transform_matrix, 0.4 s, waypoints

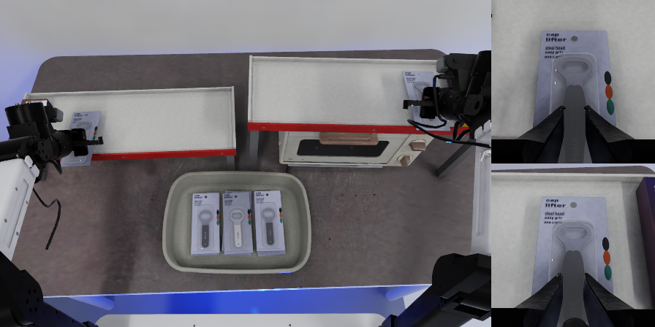R 468 -402 294, 68 -2 -73, -4 -100 -1, 18. L 453 390 175, 64 3 -77, 5 -100 1, 18. Camera 1 -6 873, 48 -1 -88, -1 -100 0
right matrix: 0.732 -0.040 0.680 0.468 -0.033 -0.999 -0.022 -0.402 0.681 -0.007 -0.733 0.294; gripper: 0.018
left matrix: 0.766 0.046 0.641 0.453 0.039 -0.999 0.025 0.390 0.642 0.005 -0.767 0.175; gripper: 0.018

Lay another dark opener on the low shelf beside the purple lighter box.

right matrix: 0.738 -0.029 0.674 0.491 -0.032 -0.999 -0.008 -0.421 0.674 -0.016 -0.739 0.289; gripper: 0.000
left matrix: 0.753 0.025 0.658 0.486 0.023 -1.000 0.011 0.419 0.658 0.007 -0.753 0.179; gripper: 0.000
